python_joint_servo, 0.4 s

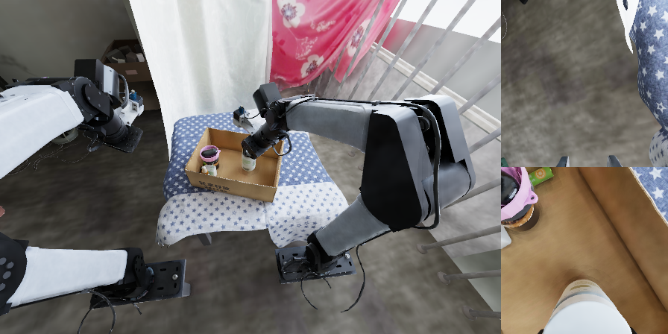R joints 18 90 61 -36 -11 -20, 338 -84 126, 34 31 -88, 65 -76 -1, 48. L joints 1 79 66 -50 -15 24, 329 281 192, 43 28 -86, -23 -89 -40, 27. Camera -65 -17 580, 59 -10 -80, -11 -99 4
right.servo_j([0.320, 1.569, 1.064, -0.621, -0.188, -0.345])
right.gripper.move(0.048)
left.servo_j([0.016, 1.379, 1.147, -0.872, -0.268, 0.412])
left.gripper.move(0.027)

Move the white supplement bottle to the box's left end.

right.servo_j([0.457, 1.735, 1.262, -0.584, 0.082, 0.149])
right.gripper.move(0.035)
